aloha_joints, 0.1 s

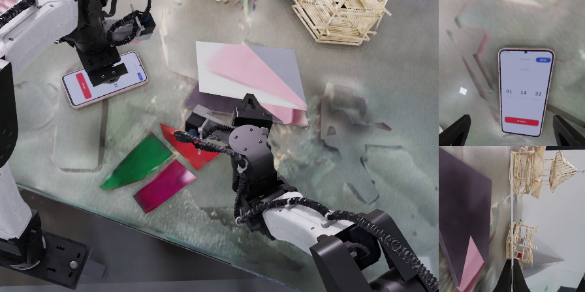R joints 46 105 40 44 31 -79, 376 -17 108, 93 22 -31, 30 7 95, 2. L joints 0 108 78 -51 0 48, 383 282 72, 16 0 -99, -73 -68 -12, 93. Camera 9 5 862, 33 1 -94, 30 -95 10
[0.004, 1.879, 1.369, -0.897, 0.001, 0.837, 0.99, 0.794, 1.832, 0.702, 0.765, 0.537, -1.375, 0.02]

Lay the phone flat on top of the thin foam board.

[0.004, 1.879, 1.369, -0.897, 0.001, 0.837, 1.00, 0.780, 1.821, 0.669, 0.814, 0.451, -1.411, 0.00]
